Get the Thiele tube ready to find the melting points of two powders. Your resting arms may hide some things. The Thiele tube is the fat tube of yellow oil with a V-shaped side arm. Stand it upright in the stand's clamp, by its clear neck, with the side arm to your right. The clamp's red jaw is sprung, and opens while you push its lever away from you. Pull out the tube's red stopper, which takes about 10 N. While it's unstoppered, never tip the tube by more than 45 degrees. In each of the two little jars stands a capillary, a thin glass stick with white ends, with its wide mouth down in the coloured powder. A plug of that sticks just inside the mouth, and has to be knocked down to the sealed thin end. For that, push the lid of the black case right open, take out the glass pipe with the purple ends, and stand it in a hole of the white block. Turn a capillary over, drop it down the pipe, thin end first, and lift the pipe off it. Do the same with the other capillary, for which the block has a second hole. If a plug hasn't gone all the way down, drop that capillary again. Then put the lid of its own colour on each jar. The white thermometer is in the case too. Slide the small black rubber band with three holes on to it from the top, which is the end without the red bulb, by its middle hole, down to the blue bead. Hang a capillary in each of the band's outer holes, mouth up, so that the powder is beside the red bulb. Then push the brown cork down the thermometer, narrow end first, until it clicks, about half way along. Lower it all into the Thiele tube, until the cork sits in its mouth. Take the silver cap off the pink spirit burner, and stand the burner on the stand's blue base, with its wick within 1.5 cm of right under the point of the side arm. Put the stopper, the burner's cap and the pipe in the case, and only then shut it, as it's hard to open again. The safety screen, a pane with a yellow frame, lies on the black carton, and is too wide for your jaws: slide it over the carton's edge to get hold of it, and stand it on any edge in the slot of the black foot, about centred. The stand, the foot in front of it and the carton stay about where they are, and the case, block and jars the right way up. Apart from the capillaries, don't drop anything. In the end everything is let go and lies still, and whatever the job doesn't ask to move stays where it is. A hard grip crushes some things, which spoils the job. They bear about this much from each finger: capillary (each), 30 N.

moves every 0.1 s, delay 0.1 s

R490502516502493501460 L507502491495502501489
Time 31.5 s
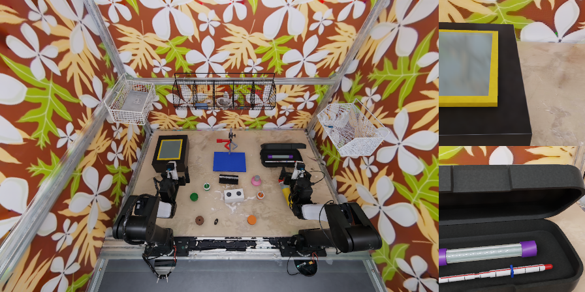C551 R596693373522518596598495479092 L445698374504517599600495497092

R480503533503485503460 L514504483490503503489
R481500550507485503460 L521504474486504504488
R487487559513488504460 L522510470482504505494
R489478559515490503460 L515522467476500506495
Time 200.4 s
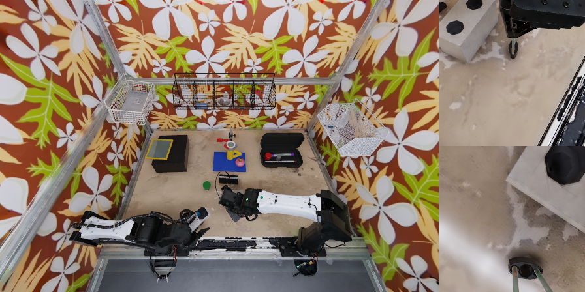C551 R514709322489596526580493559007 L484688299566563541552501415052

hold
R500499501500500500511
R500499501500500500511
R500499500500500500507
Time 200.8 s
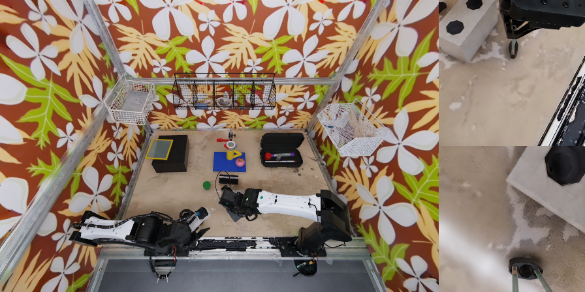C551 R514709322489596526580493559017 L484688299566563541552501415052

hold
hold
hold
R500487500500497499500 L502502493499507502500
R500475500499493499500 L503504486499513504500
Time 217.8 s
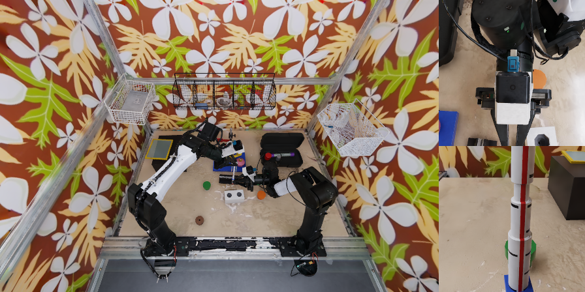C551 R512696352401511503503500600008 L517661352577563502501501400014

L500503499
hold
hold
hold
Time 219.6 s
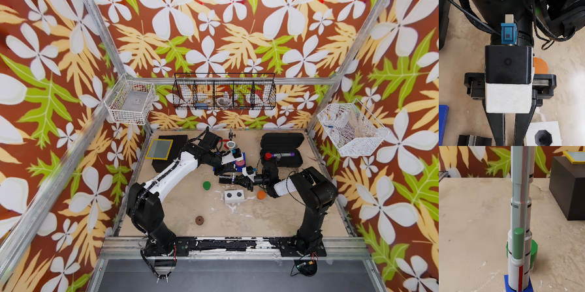C551 R512695352401511502502500600008 L517673351577563501501501400014

L501512502
L501510503
L501508503
L501508503
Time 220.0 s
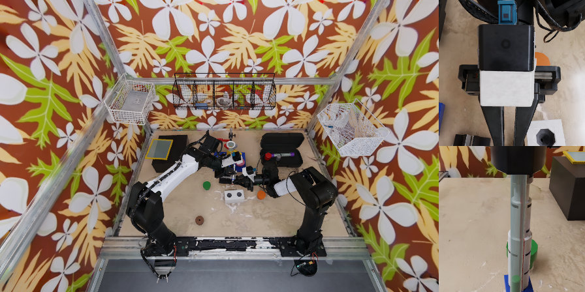C551 R512695352401511502502500600008 L517677351578563501501501400014

L501509503
L501509503
L501510503
L501510503
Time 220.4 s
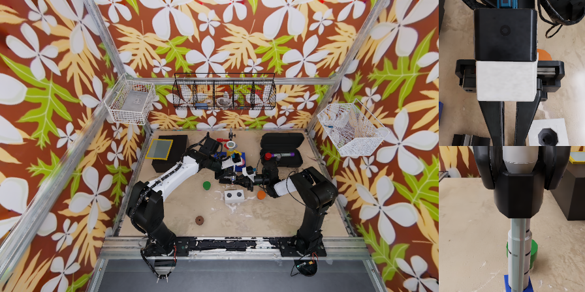C551 R512695352401511502502500600008 L518680351578563501500502400014

L501511502
L501511502
L501508503
L501504503
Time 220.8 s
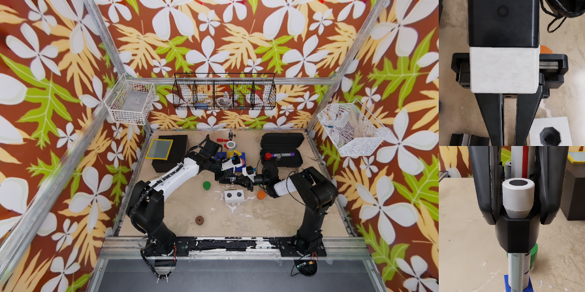C551 R512695352401511502502500600008 L517683351578563502501502400014

L501502503
L501502502
L501503502
L500503501
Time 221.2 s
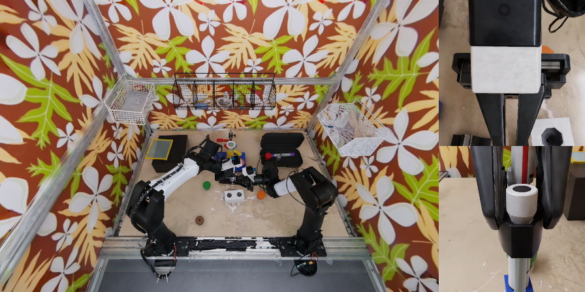C551 R512695352401511503503500600008 L518683351578562502501503400014

L500503501
L500503501
L500503501
L500503501
L500503501
L500503501
L500503501
L500502501
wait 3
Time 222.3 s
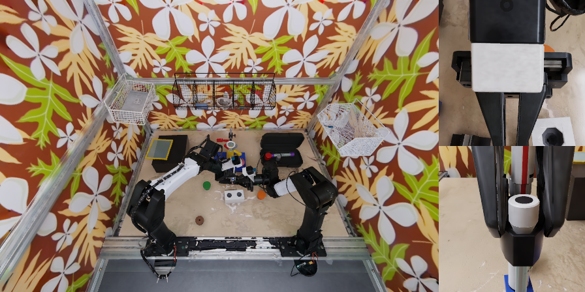C551 R512695352401511503503500600008 L518684351578563502501502400014

hold
L500499500500500500514
L500500500500500500514
L500500500500500500510
hold
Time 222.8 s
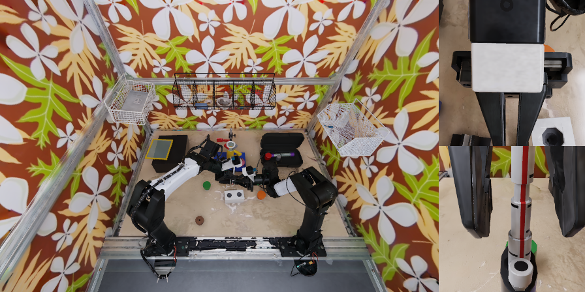C551 R512695352401511503503500600008 L518684351578563502501502400028

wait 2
L501498499501502499500
L502497497503505498500
L488497498504505498500
L474497498504505497500
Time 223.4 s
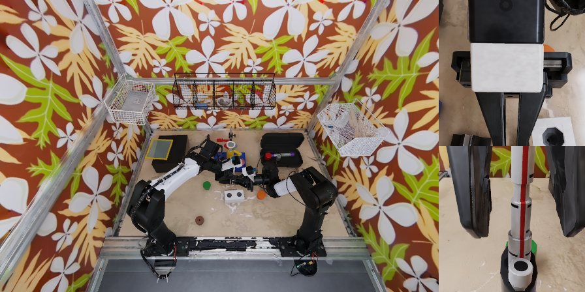C551 R512695352401511503503500600008 L518684351578563502499504400028

L460500495502504498500
L451502489501503499500
L453507472502506499510
L457512458504509499510
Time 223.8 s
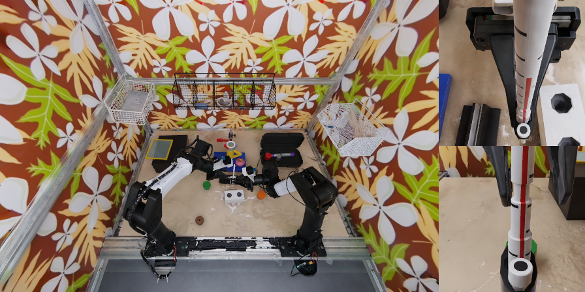C551 R512696352401511503503500600008 L504687353577563504501505400032

L457521445505512499518
L456525442505512499513
L454528441506513500507
L453530441507513500500
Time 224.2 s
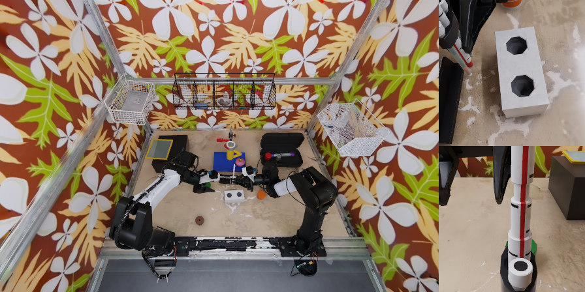C551 R512696352401511503503500600008 L488696338576565501494508401050

L454531440504512501512
L454532438502510501512
L461526442497508500507
L467522445494505499500
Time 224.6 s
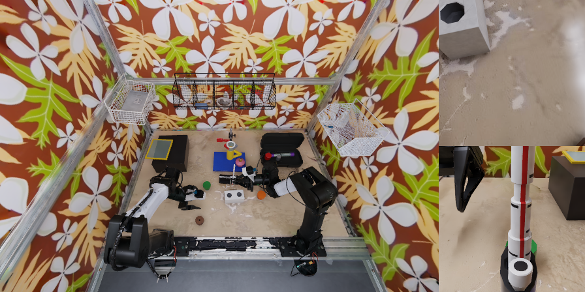C551 R512696352401511503503500600008 L471709322573568499490510401062

L478514455492503498500
L484510460490500497500
L493504470492501498500
L499501477494502498500
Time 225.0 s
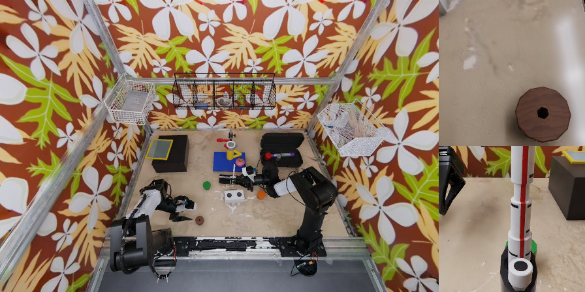C551 R512696352401511503503500600008 L465712315574567498493506400062

L503498482495503498500
L503498484495502498500
L503498485495502498500
L503498485495501498500
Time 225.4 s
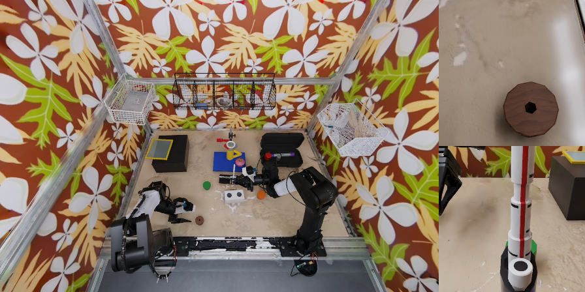C551 R512696352401511503503500600008 L465713314574567497490505401062

L502498487495501498500
L502498491497500499500
L501498496
hold
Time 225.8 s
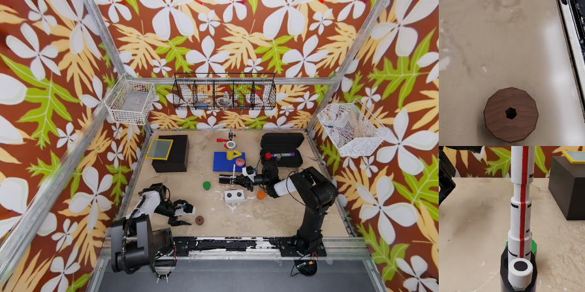C551 R512696352401511503503500600008 L465712310575566493490502401062

hold
hold
hold
L509507501496497499500
L518514500493494499500
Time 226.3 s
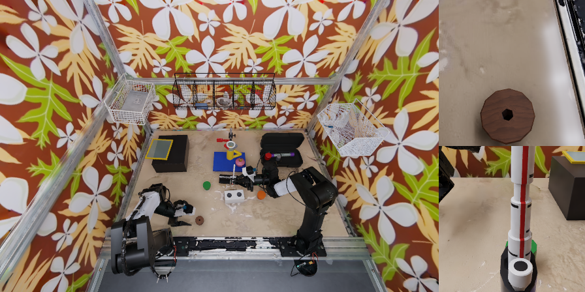C551 R512696352401511503503500600008 L465712310575566493490501400062

L523519501494494500500
L522518506498494500500
L520515513506497498500
L519514514510500497500
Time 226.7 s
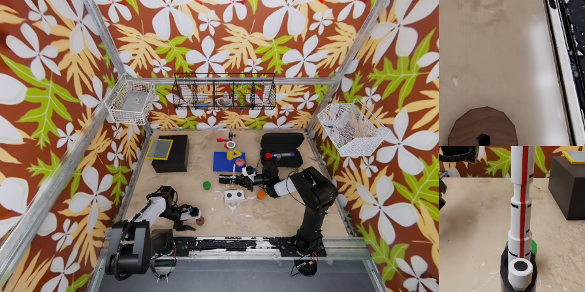C551 R512696352401511503503500600008 L471719306573567489490494401062

L514508514509500497500
L510501515508499497500
L507497515506498497500
L505496512505499497500
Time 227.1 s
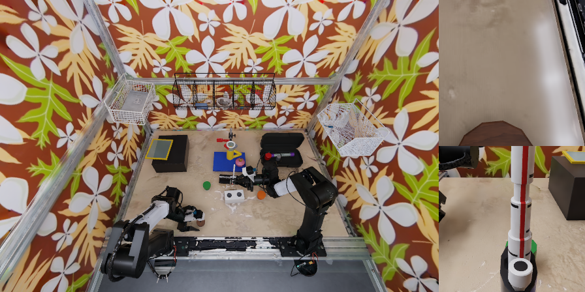C551 R512696352401511503503500600008 L474722307573568491489498401062

L504496509504499497500
L504496508503500497500
L504497506503500497500
L503497504
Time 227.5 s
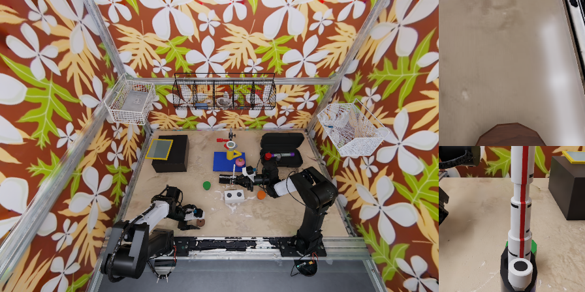C551 R512696352401511503503500600008 L474722309574567493490501400062

L502498503
hold
hold
hold
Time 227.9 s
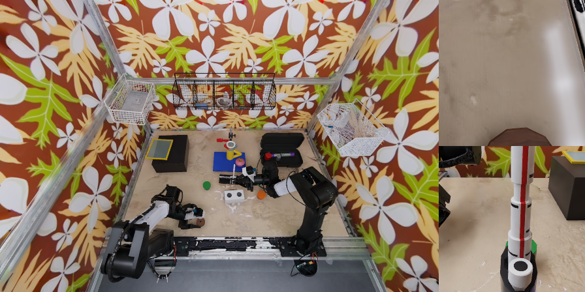C551 R512696352401511503503500600008 L475721310575566494490502400062

L500500500500500500474
L500500500500500500474
L500500500500500501485
hold
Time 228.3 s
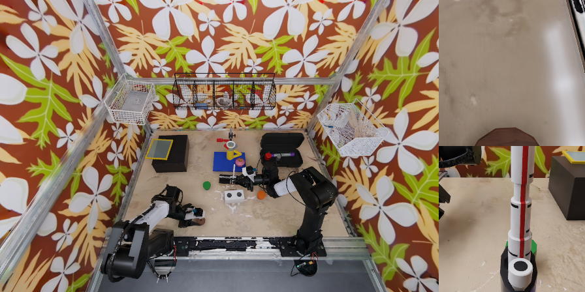C551 R512696352401511503503500600008 L475721309575566494490502401040

hold
hold
L499500501500500500506
hold
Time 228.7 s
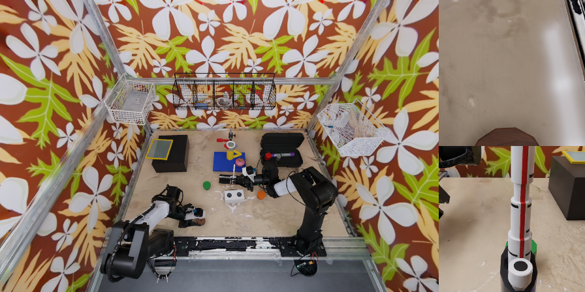C551 R512696352401511503503500600008 L475721309575566493490501401040

hold
hold
hold
hold
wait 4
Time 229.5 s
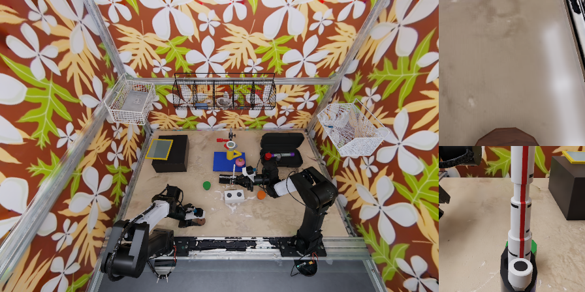C551 R512696352401511503503500600008 L475721309575566493489501401040

L501484501497496501500
L502469503493493502500
L508452513494493502500
L514446519493494503500
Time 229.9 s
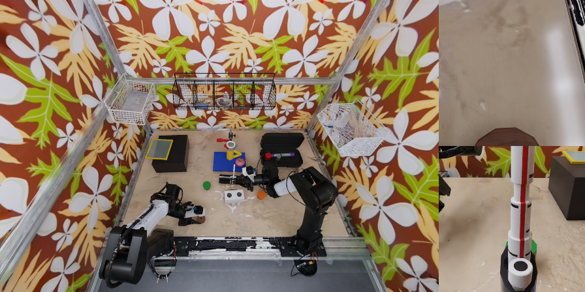C551 R512696352401511503503500600008 L476713313575566496493503400040

L521444525492495503500
L524444531493495504500
L526443537494494504500
L526442540494493504500
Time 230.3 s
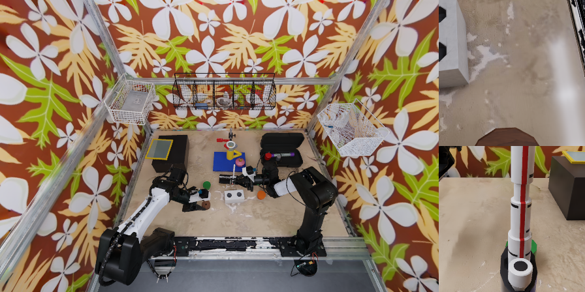C551 R512696352401511503503500600008 L485692323575566495493501400040

L527441541496495503500
L528441540498496502500
L527442538497496503500
L527443537496495503500
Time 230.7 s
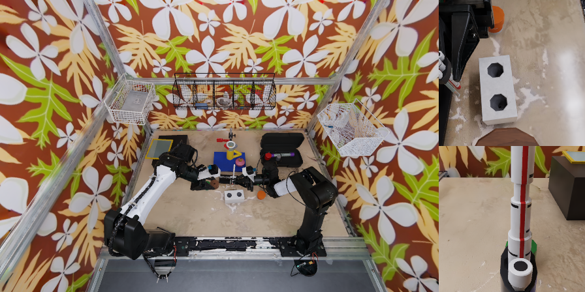C551 R512696352401511503503500600008 L495670338576565497495502400040

L523450533495494504500
L520457529494494504500
L513471519494495505500
L510479514494496504500
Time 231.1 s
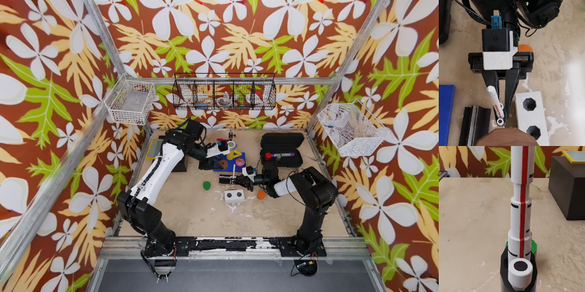C551 R512696352401511503503500600008 L504652351576565499498501400040

L504493505495496504500
L501500501496497504500
L499504499497498503500
L500503501499498503500
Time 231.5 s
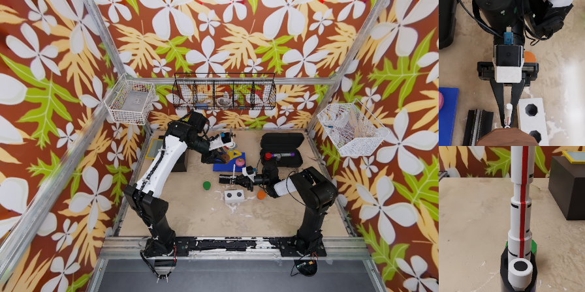C551 R512696352401511503503500600008 L504650351574567497499496400040

L501502503
L502502504
L502501504
L502500503
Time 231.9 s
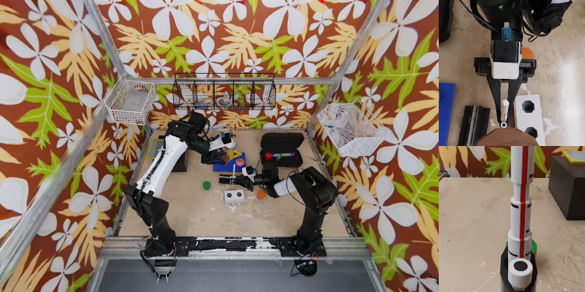C551 R512696352401511503503500600008 L504651351573568497500496400040

L501499503
L501499502
L501499502
hold
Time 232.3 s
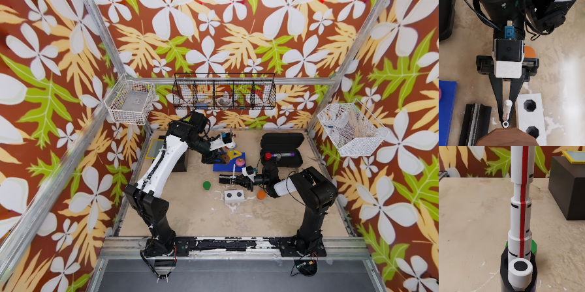C551 R512696352401511503503500600008 L505651352573569498501496400040

hold
hold
hold
hold
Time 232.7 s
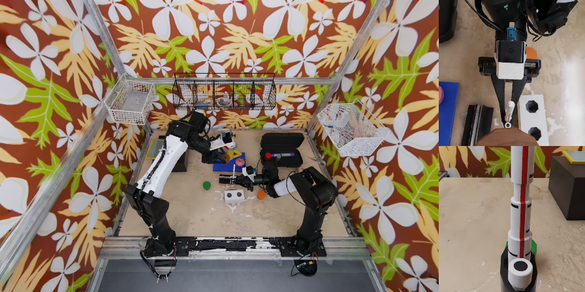C551 R512696352401511503503500600008 L505651352573568499501497400040

L511501499
L521502499
L528503499
L529504502500499499500
L519506505
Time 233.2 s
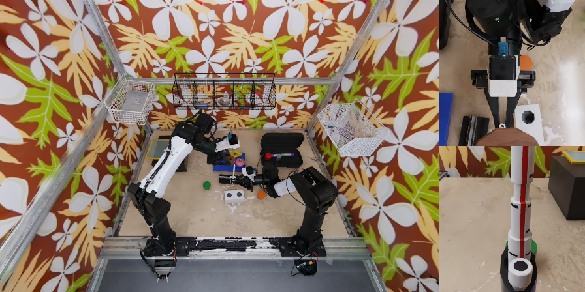C551 R512696352401511503503500600008 L512651350573568496498496400040

L511508506
L503508505
L500508503
L499503502
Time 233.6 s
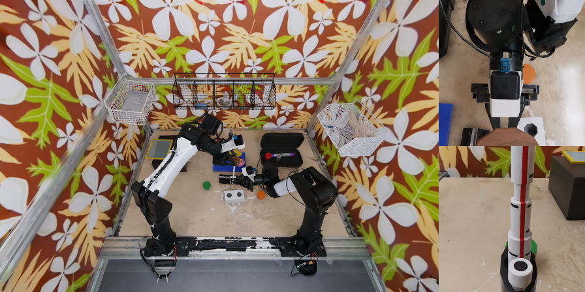C551 R512696352401511503503500600008 L516653351574568498499497400040

L498502501
L498503500
L497503500
L498502499
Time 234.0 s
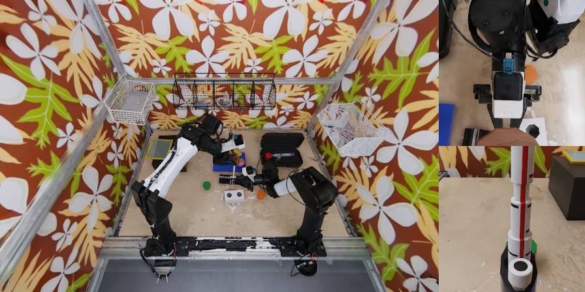C551 R512696352401511503503500600008 L516653351574568498500497400040

L498500499
L499498499
L499498499
L499498498
L499497498
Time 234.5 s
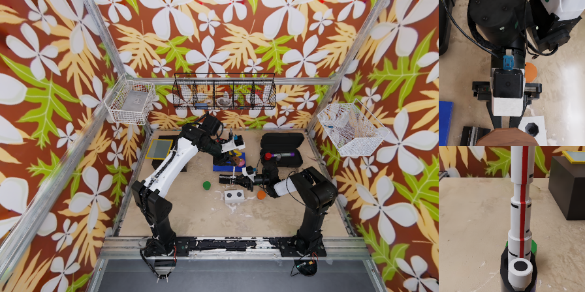C551 R512696352401511503503500600008 L516654351573568498500496400040

L499497499
L500497499
L500498499
hold
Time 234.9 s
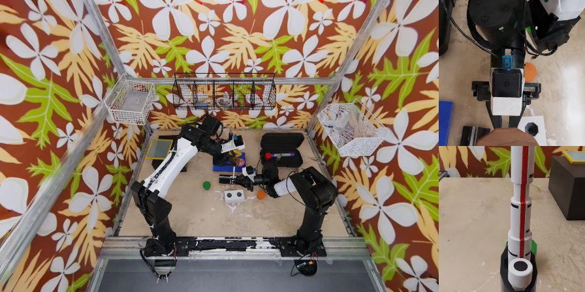C551 R512696352401511503503500600008 L516654351573568498500497400040

hold
hold
hold
hold
L500499501
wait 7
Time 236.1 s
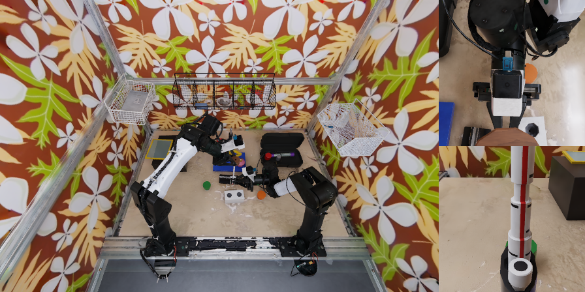C551 R512696352401511503503500600008 L516653351574568499500498400040

hold
L500502500
hold
L500502501
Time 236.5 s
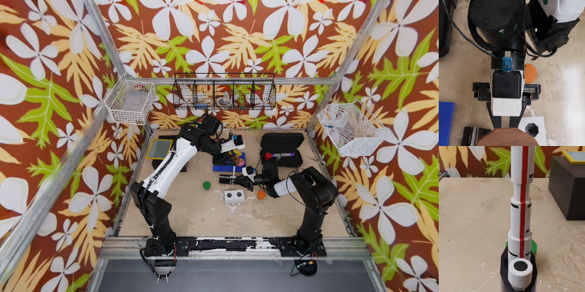C551 R512696352401511503503500600008 L515653351574568498500497400040

L499503502
L500503502
L500503502
L499503502
L500503502
L500502502
L500503502
L500502502
L500503502
L500502501
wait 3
L500502500
L500504500
L500506500
L500508500
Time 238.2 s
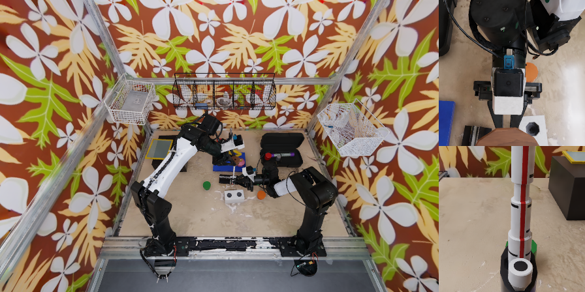C551 R512696352401511503503500600008 L515654352573568498500497400040

L500508500
L500506500
L501506499
L500506499
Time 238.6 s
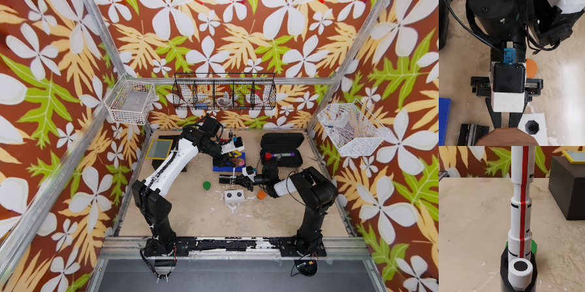C551 R512696352401511503503500600008 L515658352573569497500495400040

L500503499503501498500
L500496499504501498500
L500493498504501498500
L499493498503500498500
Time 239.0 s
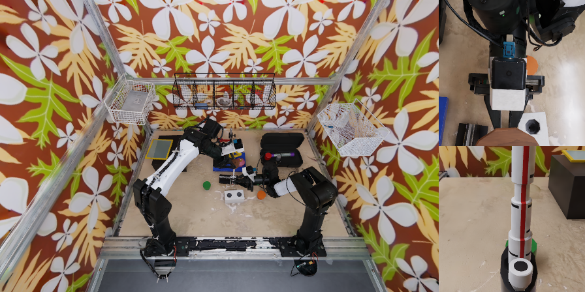C551 R512696352401511503503501600008 L516660352572569496500495400040

L499493498503500498500
L499493498503500498500
L499493498
L499493498
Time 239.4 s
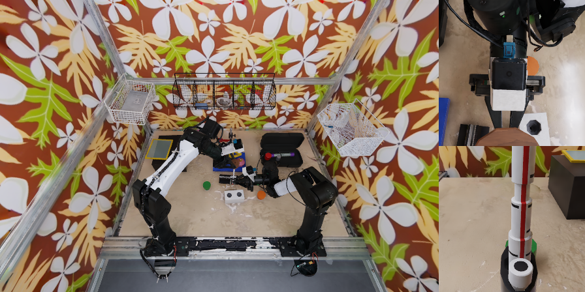C551 R512696352401511503503500600008 L516660352573568497500496400040

L499496498
L500499498
hold
L500502499
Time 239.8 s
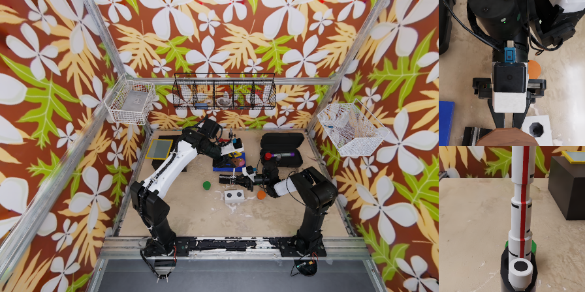C551 R512695352401511503503500600008 L515658352574567499500498400040

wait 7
L500508499
L500515499
L500520499
L501519500
